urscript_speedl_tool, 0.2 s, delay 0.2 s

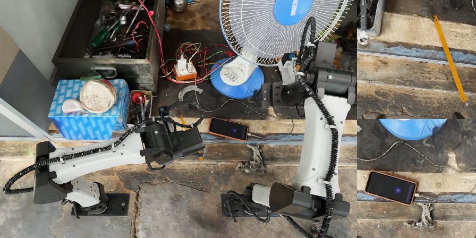R 293 552 378, 0 88 47, 100 1 0, 94. L -47 660 289, -1 82 57, 99 -5 10, 55. Camera 855, -2 87 49, 100 2 0

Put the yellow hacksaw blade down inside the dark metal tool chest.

speedl(in_tool([0.000, 0.000, 0.000, 0.00, 0.00, 0.00]), a=5) # right
rq_move(0) # right
speedl(in_tool([-0.187, 0.135, 0.046, 0.16, 0.14, -0.02]), a=5) # left
rq_move(141) # left
